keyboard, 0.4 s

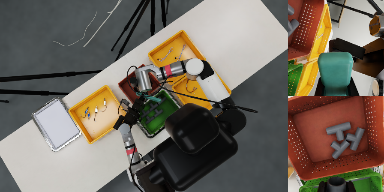R -7 1093 183, 0 100 1, 91 -1 42, 23. L -7 1082 114, 33 18 93, -18 -95 25, 28. Camera 1271, 0 99 11, 100 0 0

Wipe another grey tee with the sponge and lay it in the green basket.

R> d1 x23 L> a13 f6 w4 x28
